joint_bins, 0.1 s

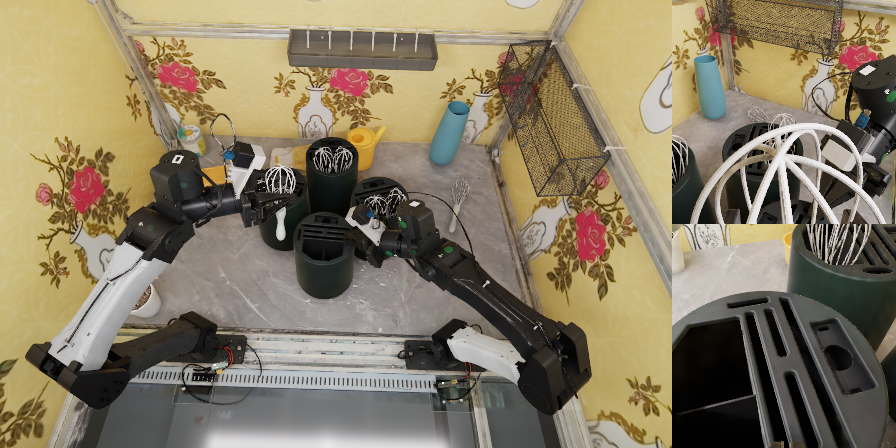R joints 36 57 42 -15 -30 -17, 213 -51 224, 32 84 -43, 94 -34 3, 2. L joints -26 55 70 -28 40 6, 212 80 408, 39 -90 -17, -91 -40 5, 44. Camera -199 -27 941, 53 1 -85, 3 -100 1

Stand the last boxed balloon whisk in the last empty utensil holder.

129 128 128 128 129 128 4 121 127 125 134 123 125 0
